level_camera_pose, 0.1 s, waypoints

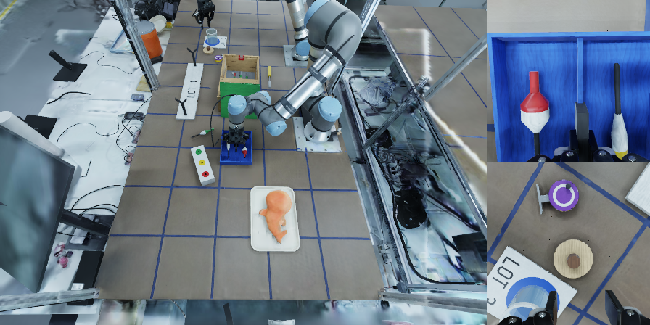R -237 825 1523, -1 100 0, -83 -1 -55, 46. L -10 956 642, 0 100 0, -100 0 0, 11. Camera 1014, 3 87 48, 100 -3 0
R441706631499600500417499445046 L497739410500600500400500500011

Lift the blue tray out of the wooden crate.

L497740411500600500400500501000
